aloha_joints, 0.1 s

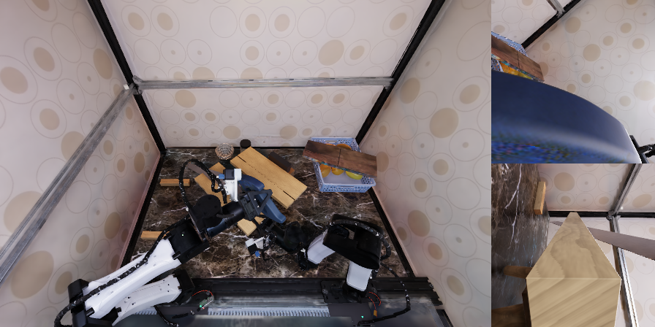R joints 59 106 23 84 8 -91, 236 47 139, 63 78 1, -1 -1 100, 19. L joints -55 52 50 2 3 -52, 193 18 384, 53 -85 0, -51 -32 79, 28. Camera -121 74 891, 65 0 -76, -1 -100 -1
[-0.966, 0.910, 0.879, 0.033, 0.056, -0.914, 0.30, 1.026, 1.853, 0.410, 1.464, 0.138, -1.580, 0.20]

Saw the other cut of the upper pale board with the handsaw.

[-1.251, 1.009, 1.043, -0.100, -0.279, -0.958, 0.00, 1.027, 1.838, 0.410, 1.423, 0.137, -1.582, 0.00]
